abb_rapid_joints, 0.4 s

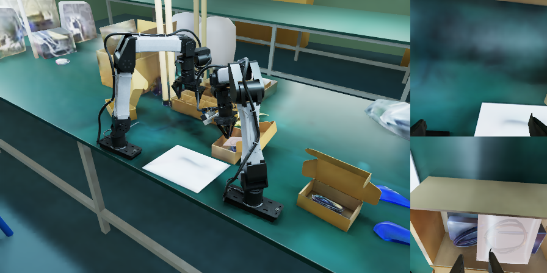R joints 46 114 88 -76 5 -47, 236 -85 86, -7 -20 -98, 99 6 -9, 20. L joints -32 101 94 -81 -1 -35, 278 138 176, 4 1 -100, 5 -100 -1, 91. Camera -732 -579 785, 71 44 -55, 53 -85 0
T_ROB_R: MoveAbsJ [46.2,113.8,88.2,-75.9,5.3,-47.2], vmax, fine, tool0;
T_ROB_R: g_MoveTo 20.1;
T_ROB_L: MoveAbsJ [-32.4,101.2,93.9,-81.4,-1.2,-35.1], vmax, fine, tool0;
T_ROB_L: g_MoveTo 91.5;

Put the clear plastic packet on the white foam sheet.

T_ROB_R: MoveAbsJ [44.9,114.5,88.9,-73.0,6.3,-47.8], vmax, fine, tool0;
T_ROB_R: g_MoveTo 88.4;
T_ROB_L: g_MoveTo 91.8;
